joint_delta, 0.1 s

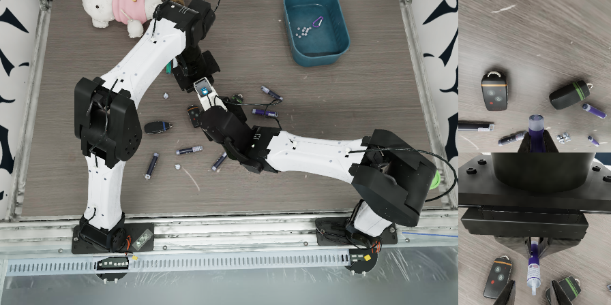R joints 60 101 58 6 33 10, 312 49 118, 80 30 -51, 44 -88 18, 32. L joints -29 127 116 -78 13 -52, 361 68 94, -12 -20 -97, 42 -90 13, 11. Camera -44 26 861, 29 -2 -96, -3 -100 1

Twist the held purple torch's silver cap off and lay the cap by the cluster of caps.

R500500500500500500468 L500500500500500500489
